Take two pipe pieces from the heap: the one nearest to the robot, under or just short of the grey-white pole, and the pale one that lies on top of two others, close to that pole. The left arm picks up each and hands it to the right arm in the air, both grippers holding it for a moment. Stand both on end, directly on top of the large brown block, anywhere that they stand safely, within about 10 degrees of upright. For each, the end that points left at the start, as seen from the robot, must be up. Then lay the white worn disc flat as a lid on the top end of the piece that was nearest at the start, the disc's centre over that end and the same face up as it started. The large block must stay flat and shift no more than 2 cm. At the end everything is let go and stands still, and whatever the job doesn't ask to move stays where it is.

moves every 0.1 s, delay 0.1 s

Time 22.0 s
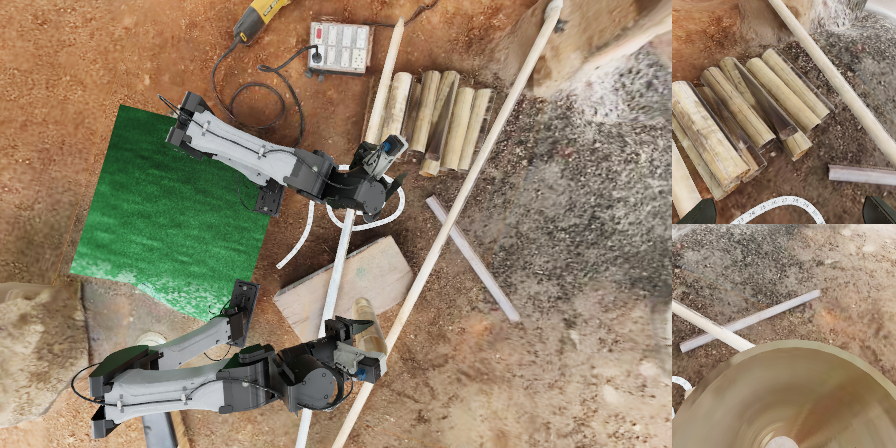C587 R522642196587549504504501400057 L539647293573546550562484423082

R493502498 L521523537489479510500
R494501498 L521525537489478511500
R493501498 L514519526492484507500
R493502498 L514519526492484506500
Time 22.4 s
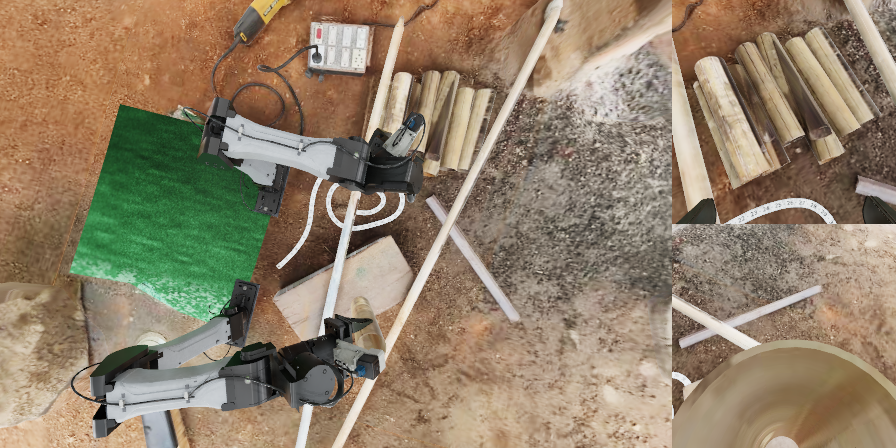C587 R522643196587550504504501400057 L547653305555560558578487439082

R493502498 L513520529492482509500
R493502498 L512518526494485507500
R493502498 L513523527494484508500
R493502498 L513523530493482510500
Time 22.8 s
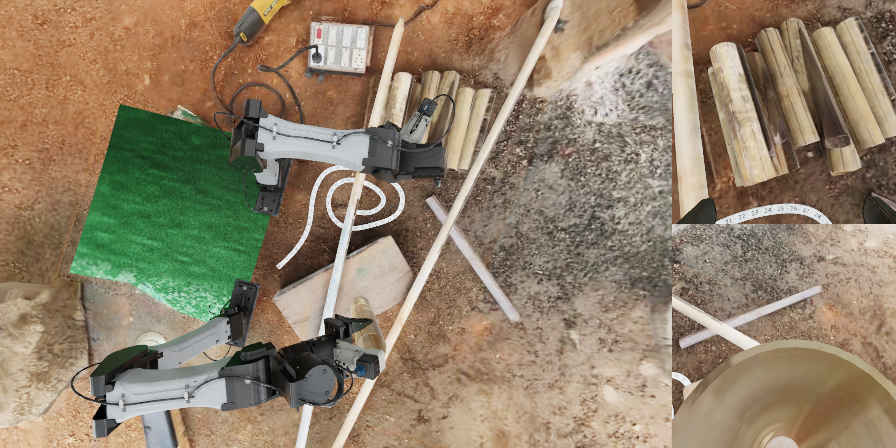C587 R522643196587550504504501400057 L552657313541569560587491452082

R493502498 L512518528495484507500
R495501498 L511525529494484508500
R497501498 L510526530494483510500
R499502498 L509523527495486508500
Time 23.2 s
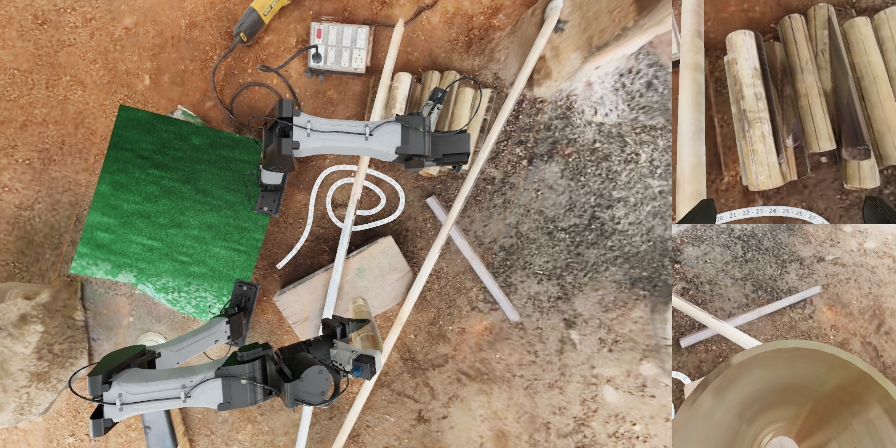C587 R520643196587549504504501400057 L557662321525576561594498465082

R499502499 L507531527494486510500
R499502499 L504534527493487513500
R499502499 L504533526494488511500
R499502499 L500541526494490512500
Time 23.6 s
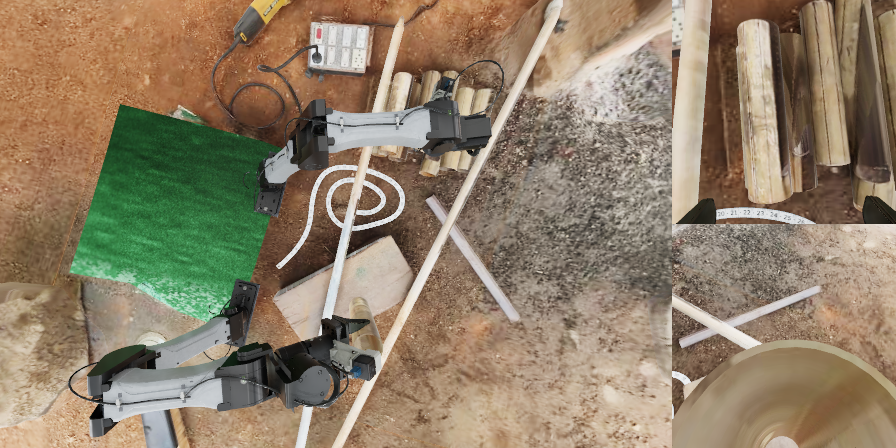C587 R520643196587549504504501400057 L561669329509581558597506476082

R499502499 L496542523493493513500
L495540521494494513500
L492539519495495512500
L491535515497497510500
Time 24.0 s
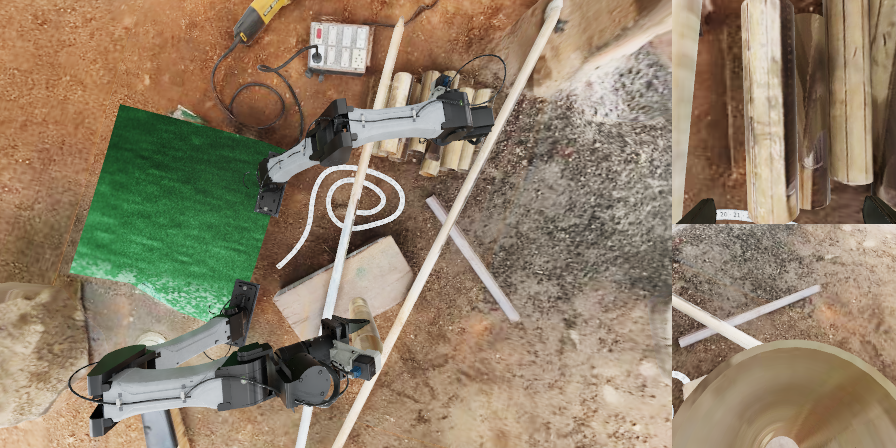C587 R520643196587549504504501400057 L562680335497585552597515482082

L490530512497498508500
L488526511498498508500
L486527510499498508500
L486527510499498508500
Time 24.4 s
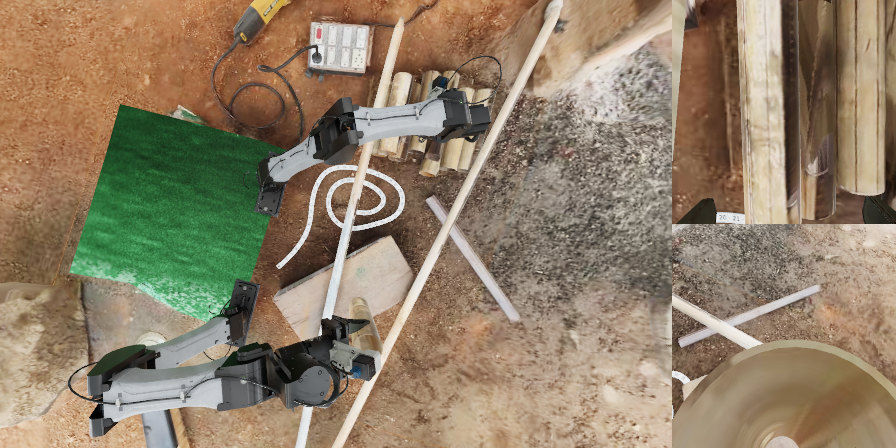C587 R520643195587549504504501400057 L562685337494586550597516483082

L485525509499499508500
L485522510500499507500
L485520510500498506500
L484517509500498506500
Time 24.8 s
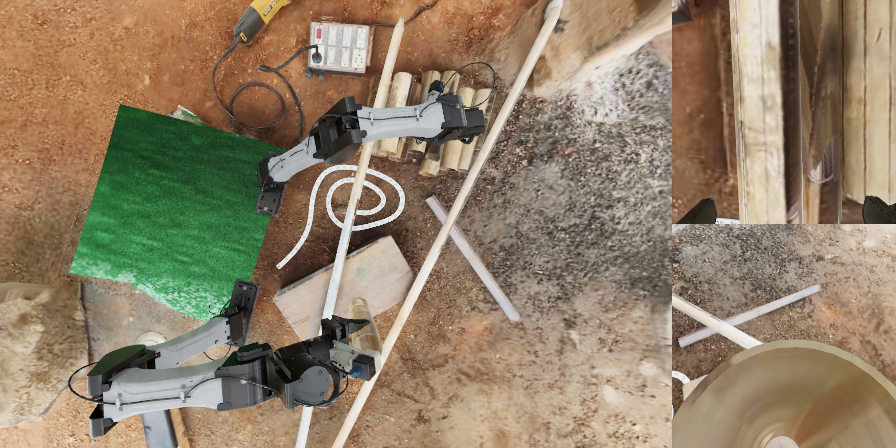C587 R520643195587549504504501400057 L562691337492587549597519483082

L485512509500498505500
L486508509500498504500
L488505509500498504500
L488503508500499504500
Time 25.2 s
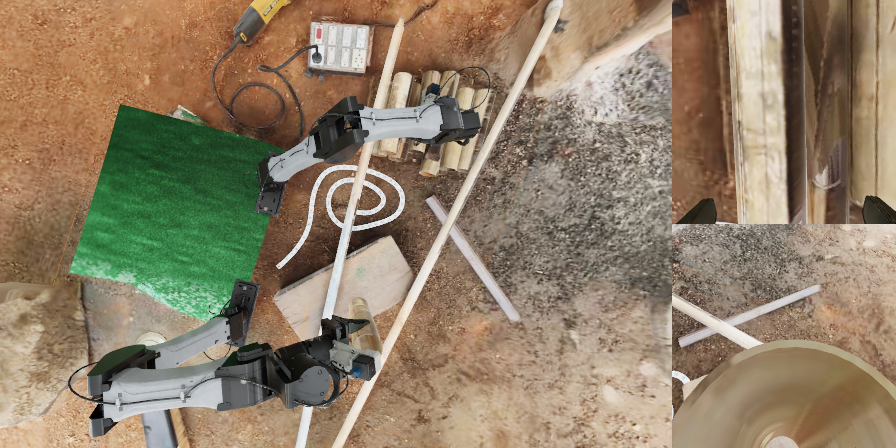C587 R520643195587549504504501400057 L561694338491587549596520483082

L489502508500499503500
L489502508500499503500
L488502508501498503500
L488501508501498503500
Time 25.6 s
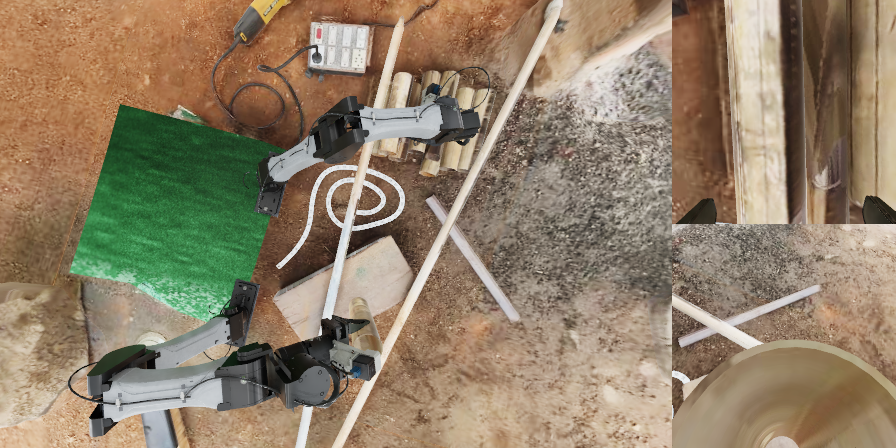C587 R520643195587549504504501400057 L561694338491587549596520482082

L488501508501498503500
L489501508501498503500
L489501508501498503500
L489501508501498503500
L489501508501498503500
L489501508501498503500
L490500508501498503500
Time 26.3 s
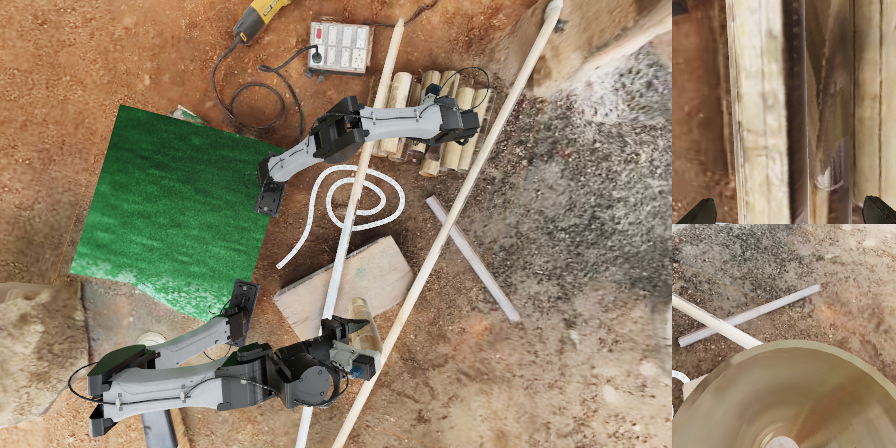C587 R520643195587549504504501400057 L560695338490587549596521483082

L493498506
L496497503
L497497501
L497497502
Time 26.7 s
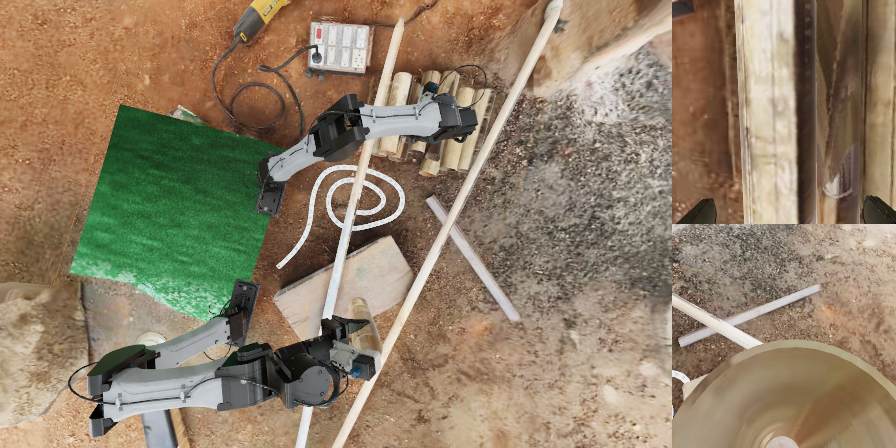C587 R520643195587549504504501400057 L559695340488587548596522484082

L497497501
L497497501
L497497501
L497497502
L497497502
L497497501
L497497501
L497497501
L498496502
L498496502
L499497501
L499497501
L499497501
R500509500 L494504503501500498500
R500518500 L489511505501500496500
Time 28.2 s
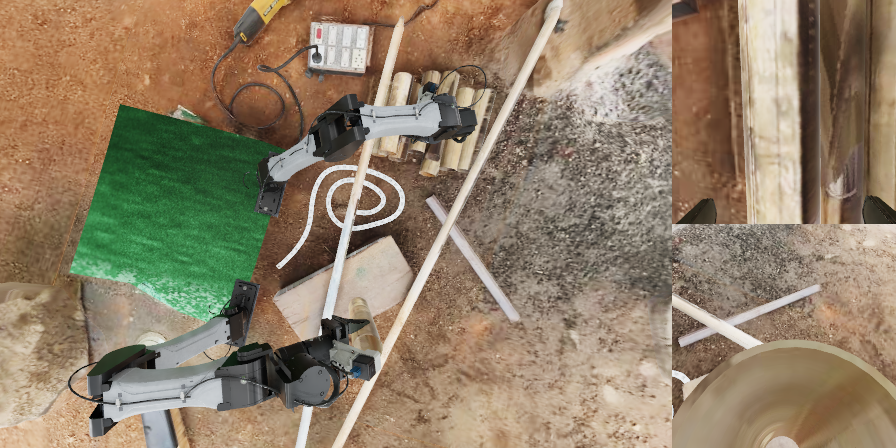C587 R520644195587549504504501400057 L558696340488586549596523484082

R501524500 L489515506500500497500
R501523500 L490517506
R501517500 L494519505
R501510500 L495520503
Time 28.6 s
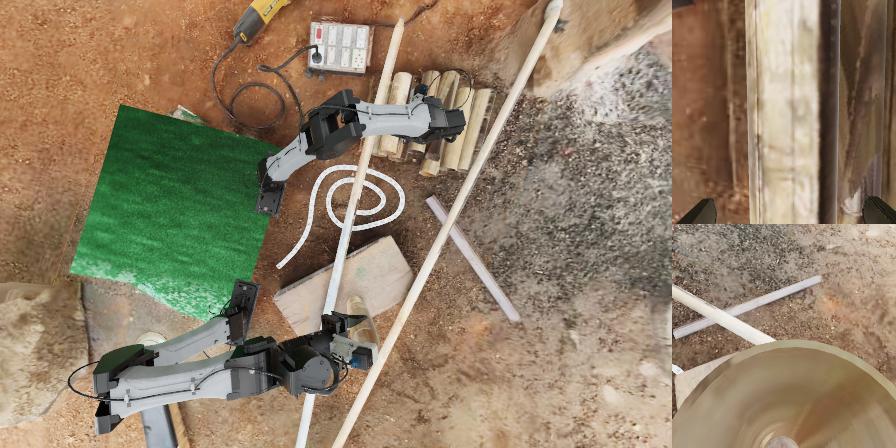C587 R520652195586551504504501400057 L555701341490586549597520485082

R501503500 L497513502
R501502500 L497511502500500499486
R502503500 L499511503500500498486
R502503500 L498510502499500499493
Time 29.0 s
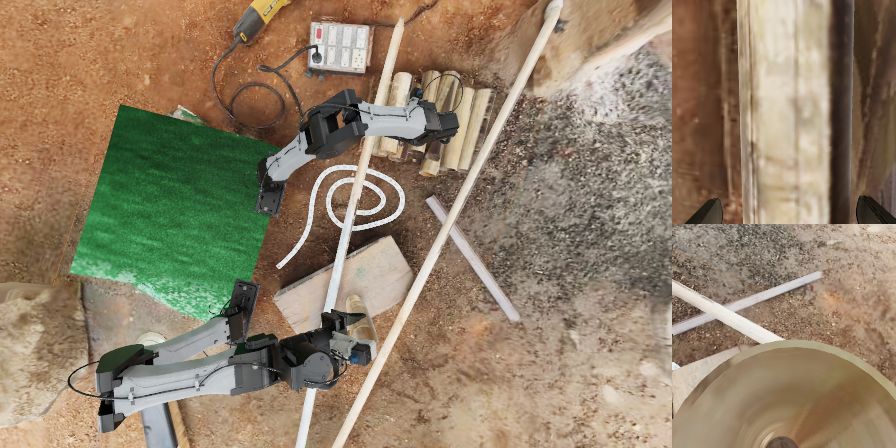C587 R520655195586550504504501400057 L553706342490586549597520485071

R502503500 L498508503499501498500
R502503500 L498508503499501497500
R502503500 L497508502498501497500
R503503500 L497507501498501498500
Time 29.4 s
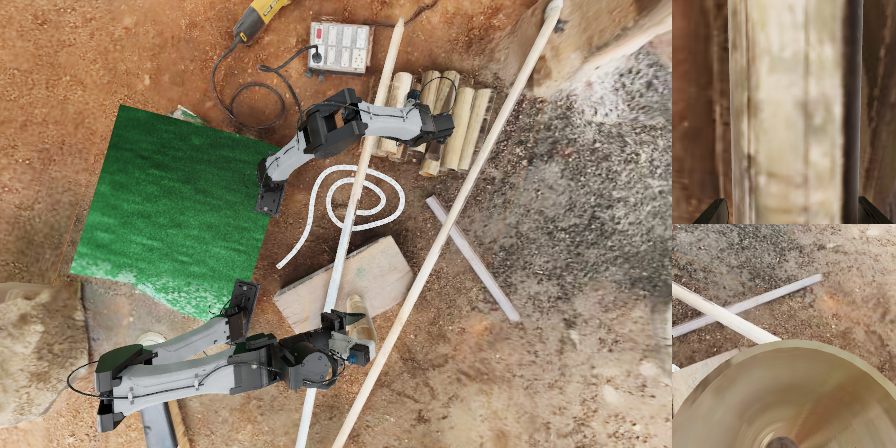C587 R519655195587549504504501400057 L553709343493586550597517485068

R503503500 L497508501498501497500
R503503500 L498508501498501497500
R502503500 L499505500498501498500
R503503501 L501502499
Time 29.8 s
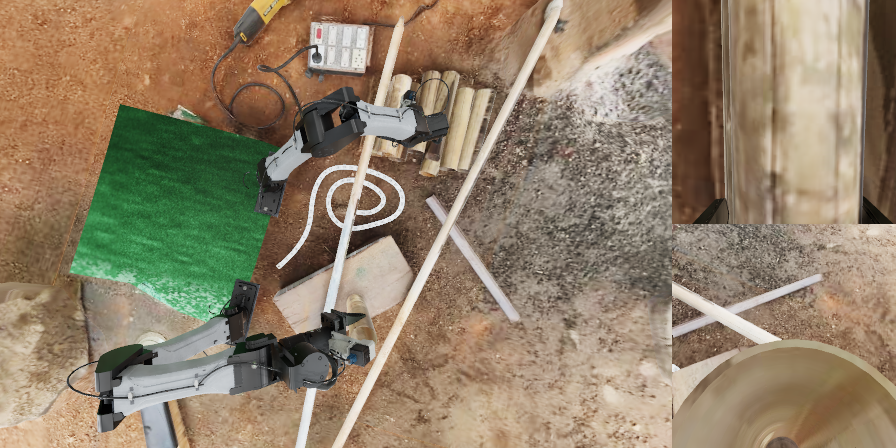C587 R520655195587549504504501400057 L552711343495587550598514484068

R502503501
R502503500
R502503500
R502503500
R502503500
R502503500
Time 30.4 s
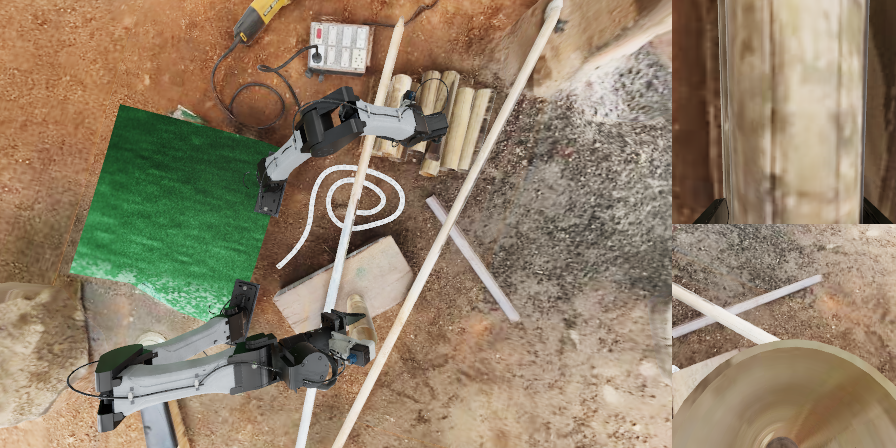C587 R520655195587549504504501400057 L552712343496587549598514484068

R502503500
R502503501
R501503501
R501503501
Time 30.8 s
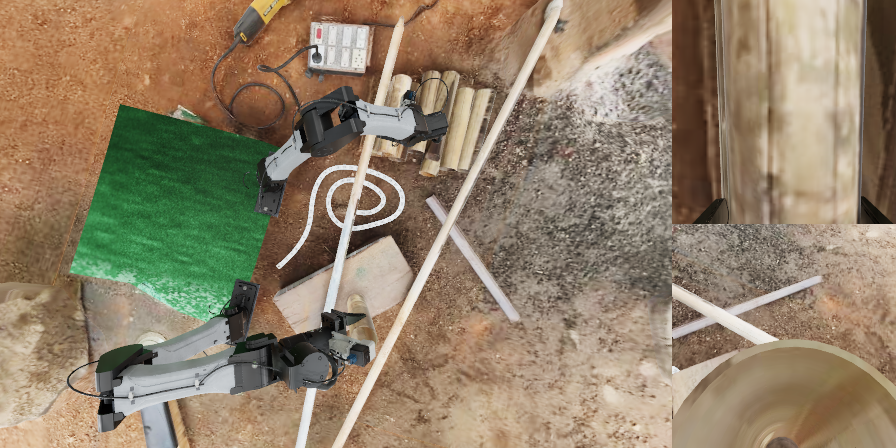C587 R520655195587549504504501400057 L552712343497587548598513483068

R501503500
R501503500 L500500497499500497500
R501503500 L500501494499501494500
R501503501 L500502491499501493500
R501503500 L500502490499502493500
R501503500 L500501491499502496500
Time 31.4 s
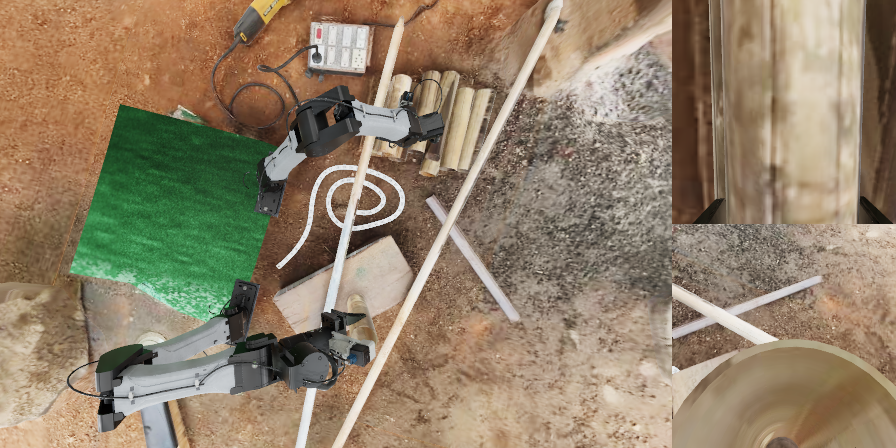C587 R520655195587549504504501400057 L552712342503588548598506483068

R501503501 L500502492498502496500
R501503500 L501503493498502495500
R501503500 L501504493498502494500
R501503501 L500504493498502495500
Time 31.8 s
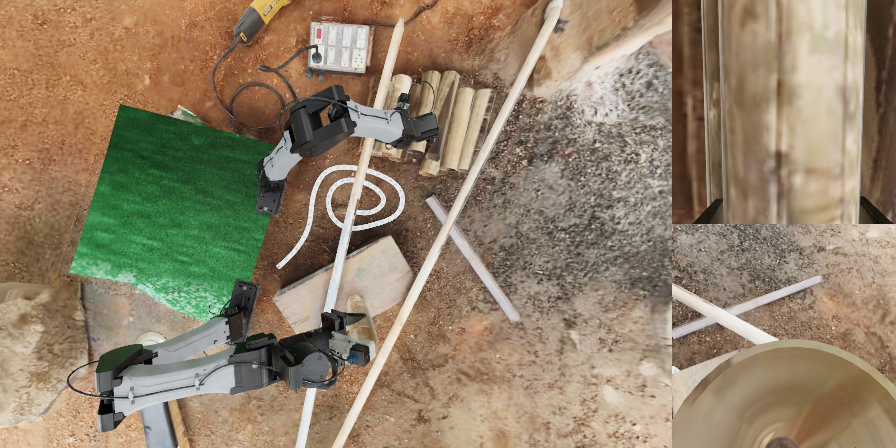C587 R520655195587549504504501400057 L551712341510588547598499482068

R501503501 L500503494499502497500
R501503501 L500502495
R501503500 L501500496
R501503500 L502500497
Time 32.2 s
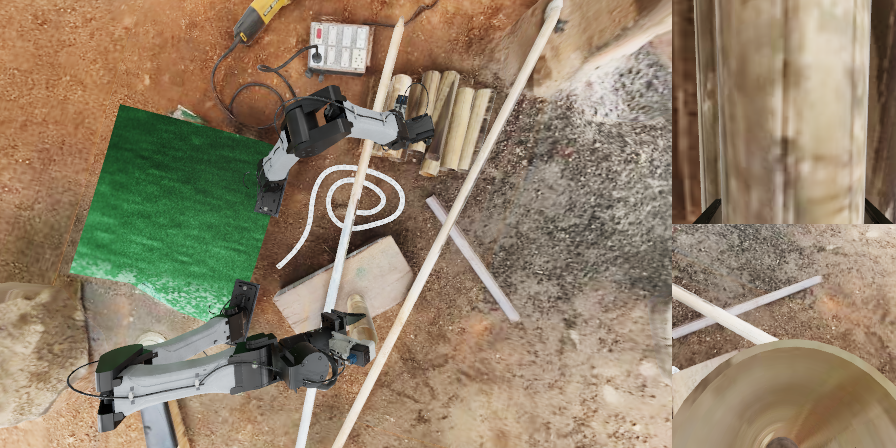C587 R520655195587549504504501400057 L551713340514588546598495481068

R501503501 L502500497
R501503500 L502500497
R501503500 L502500497
R501503500 L502500497
R501503501 L501500498
R501503500
R501503500
R501503501
R501503500
R501503500500500501536 L501500499500500500460
R501503500500500501536 L501500499500500500460
R500503500500500501528 L500500499500500500460
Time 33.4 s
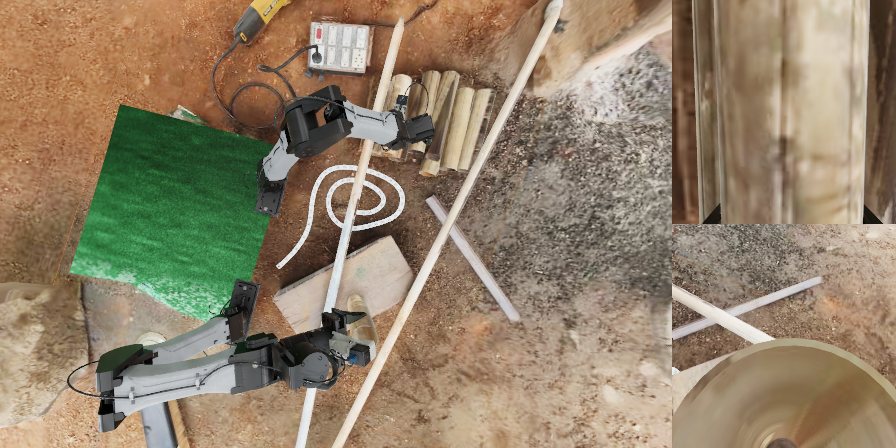C587 R520655195587548504504501400077 L551713340514588546598495481060

R499502500 L501500499500500500460
R499502500 L500500499500500500460
R499503500
R491493500 L502497498501499505490
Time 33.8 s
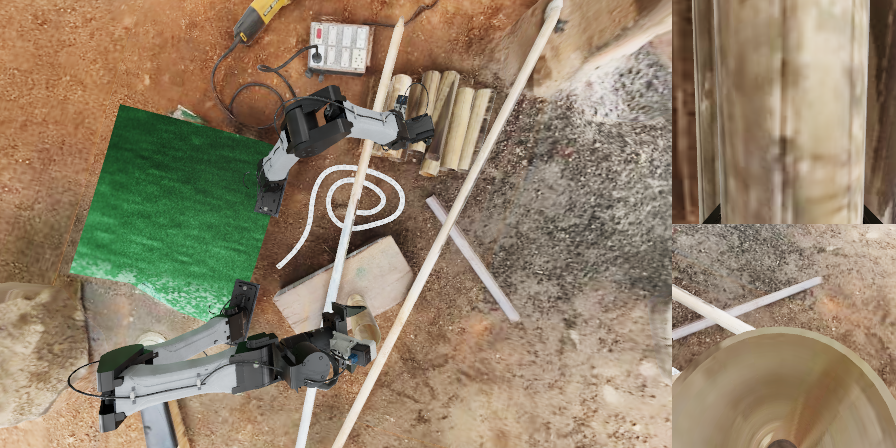C587 R520655195587548504504501400091 L551713340514588546598495481060

R483483499 L503493497502499509490
R476469498 L509487497503498511490
R474451498500500495500 L515487500505497511490
R479448498500500493500 L514489503507496509490
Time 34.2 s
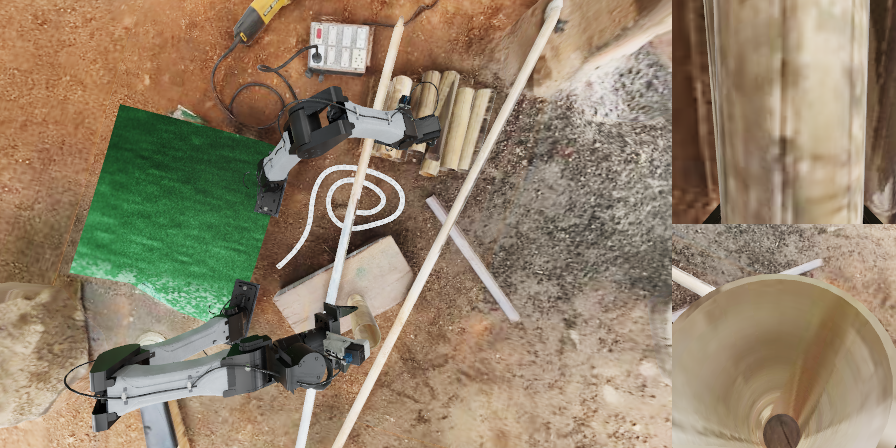C587 R515655195584554504504501400091 L551710337504590543598506479060

R478446502501500494500 L515482503508496507490
R475446505500500497500 L514474502509496507490
R482443519501500498500 L516458500511498498490
R490442531502500497500 L517448499513499490490
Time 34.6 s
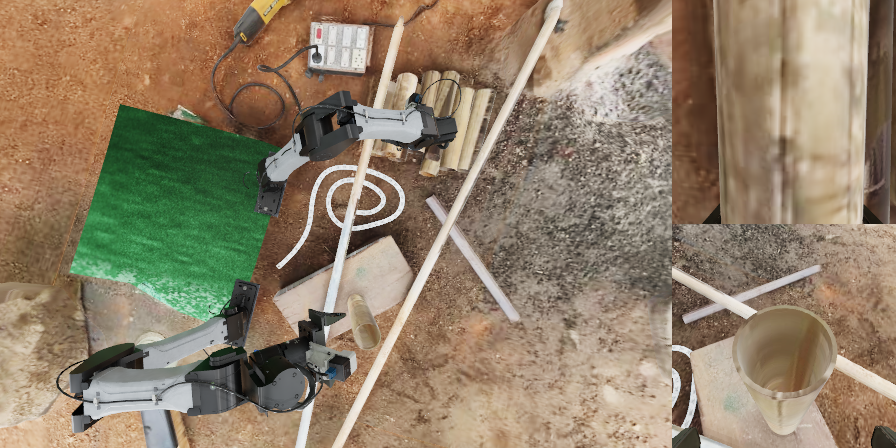C587 R507642195584554505505501400091 L554703336494589545597516481060

R499453531502501499500 L510446494513502487490
R503467526502504502500 L508438491513504484490
R504472523502505502500 L504439489513506484490
R504467528503505502500 L499447482513509486490
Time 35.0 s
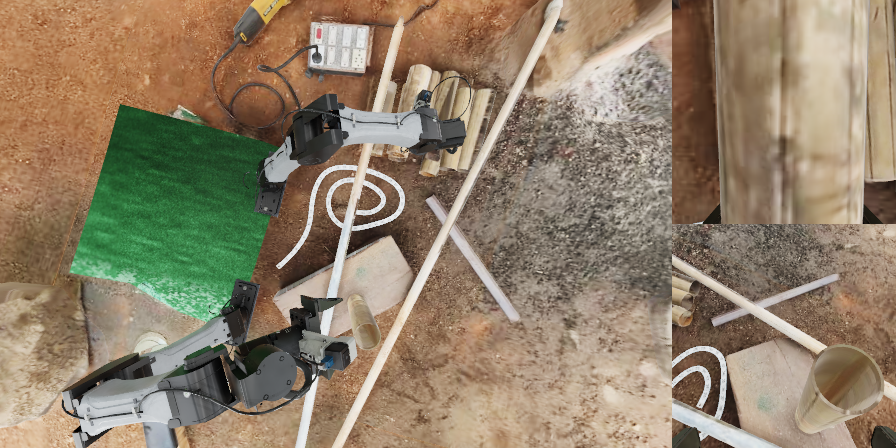C587 R506630207582557509510501401091 L557688331508585552597506477060

R504462532503505502500 L495455476513513487490
R505459536503505502500 L493458471513516487490
R505460536503505501500 L492458470513517487490
R505465530504505500500 L491460472513517489490
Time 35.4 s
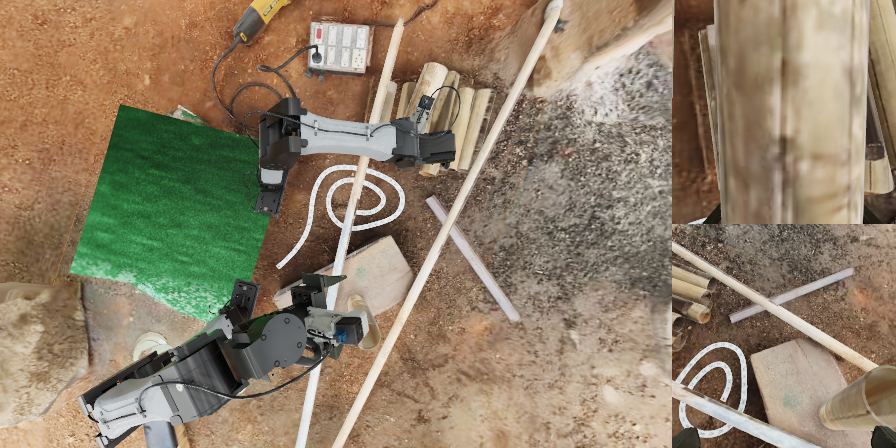C587 R508621220577562510511502401091 L556674320532577556592490462060

R504470523504505500500 L491463473513516490490
R501478512503505499500 L494473483511512493490
R499484505502504498500 L493475482511512493490
R497490500501504498500 L493475478511513491490
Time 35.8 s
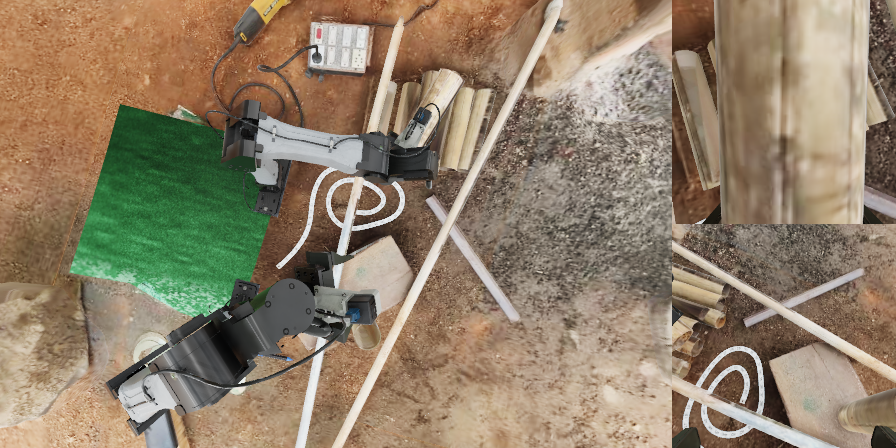C587 R510614229576564510510505401091 L553663309552567554581481445060

R496491498501503498500 L493479481510510493490
R496493499500503498500 L492478479510511492490
R496494499 L492479476510512490490
R497494499 L493484481509509493490
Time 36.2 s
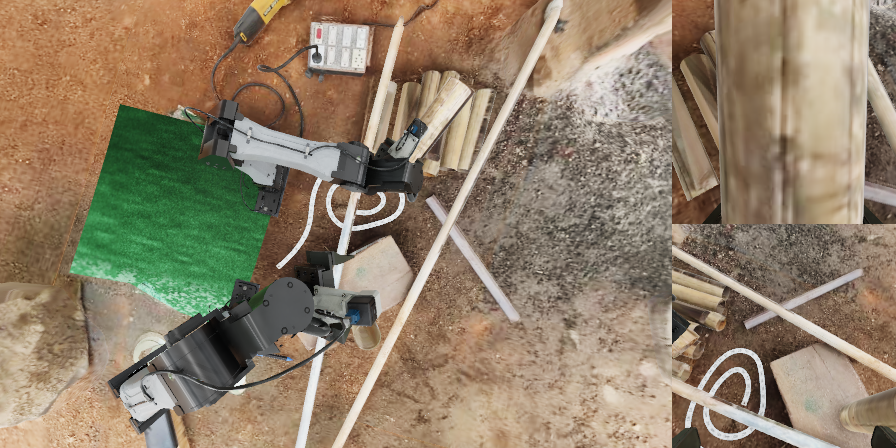C587 R510613229576564510508506401091 L551657300567557549570476432060

R497494498 L491484478510510492490
R497494498 L490485475510512490490
R497494498 L491489480509509494490
R497494498 L490488478510510493490
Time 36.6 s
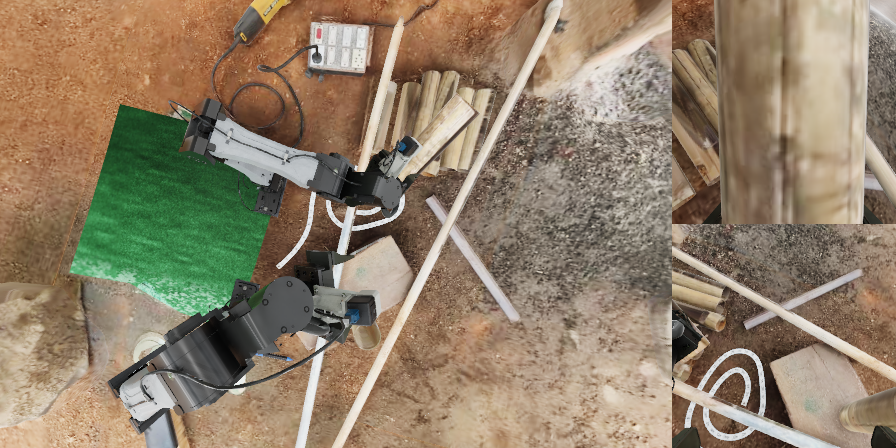C587 R510613229576564510508505400091 L547653290579545540555473421060

R497494498 L490489473510511490490
R497495499 L490493479509509493490
R498496499 L489494478509510493490
R498498500 L489495473509511491490
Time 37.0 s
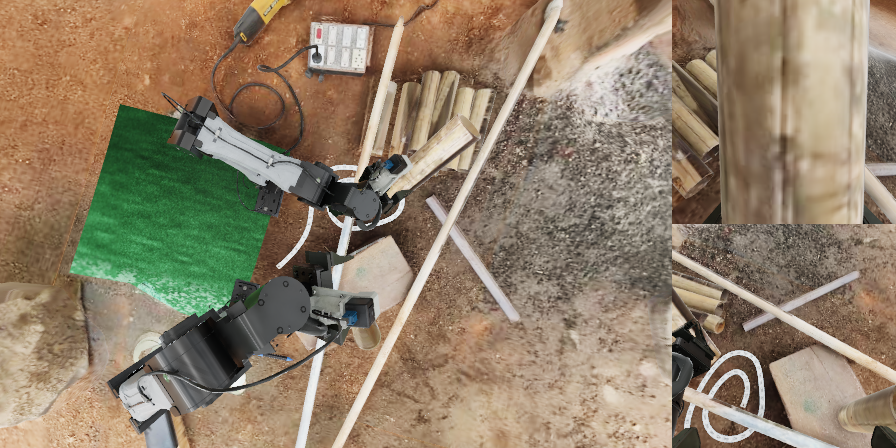C587 R509612228577563509507505400091 L544650281589534531541473413060

R498498500 L490497477508509493490
R498498500 L489499475510510493490
R499498500 L488499472510511491490
R499498500 L489500476509509494490
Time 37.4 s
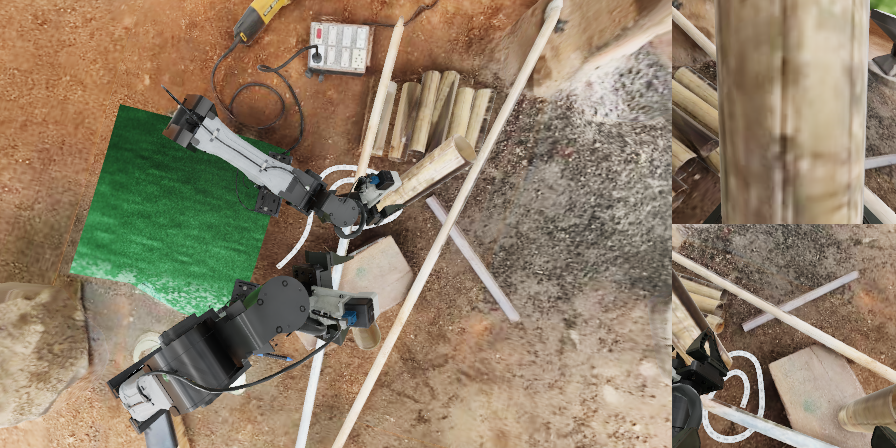C587 R509612228577563508507505400091 L540649271596521519525474407060

R499498500 L488503474510510494490
R499498500 L487503470509511491490
R498498500 L488504473508510493490
L488507472510510494490
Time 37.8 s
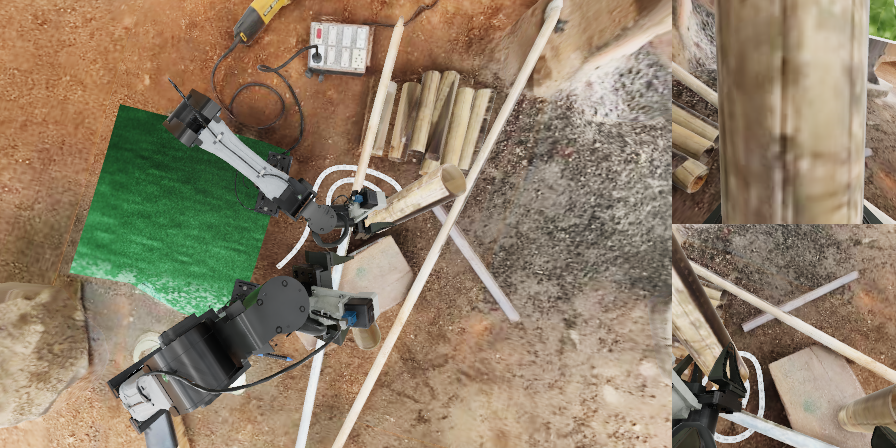C587 R509612228577563508507505400091 L534650261599510507509477403060

L487506468510512491490
L490508471509511493490
L490516468513512495490
L489514464512513494490
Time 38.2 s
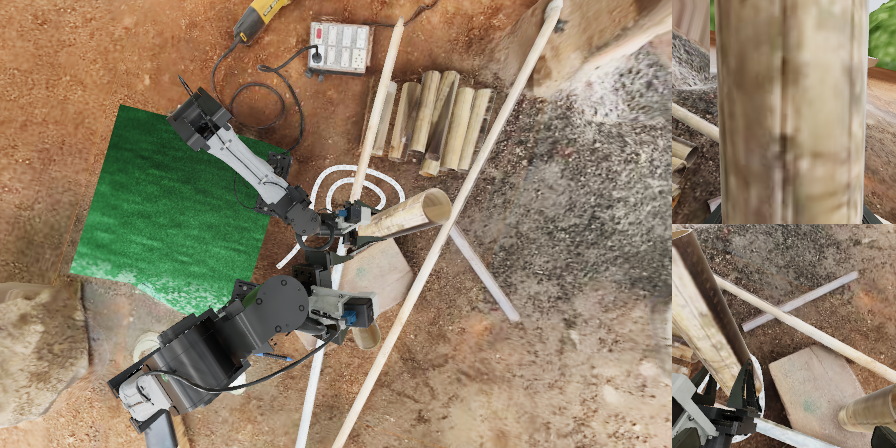C587 R509612228577563508507505400091 L529650253600498496495481402060

L489512464511513494490
L490513466511513495490
L492512469510512495490
L492511470509511496490
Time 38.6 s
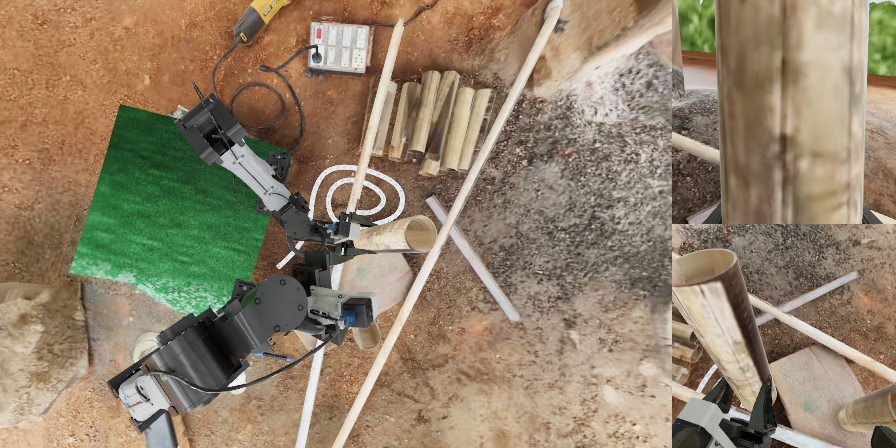C587 R509612228577563508506505400091 L525652244598489484483488402060

L493511472509510497490
L494509477507509497490
L496507480506508497490
L496507481505507498490
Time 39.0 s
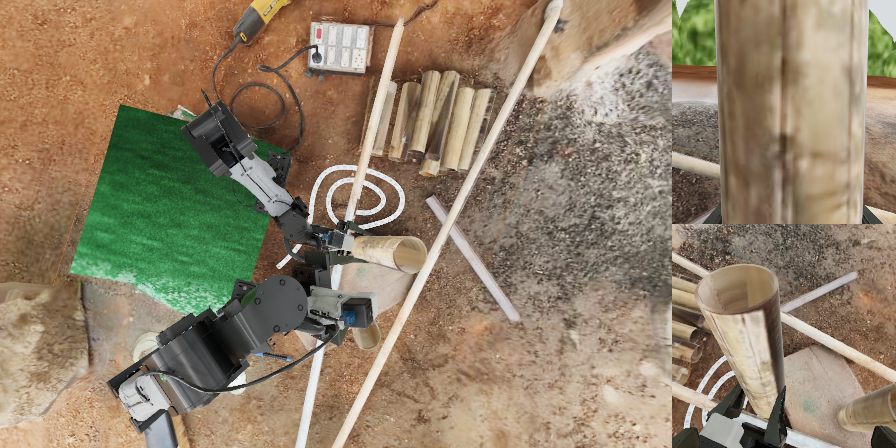C587 R509612228577563508506505400091 L523653239596486476475494403060

L496507481505507498490
L495507481504507498490
L496508482504507498490
L496508483504507499490
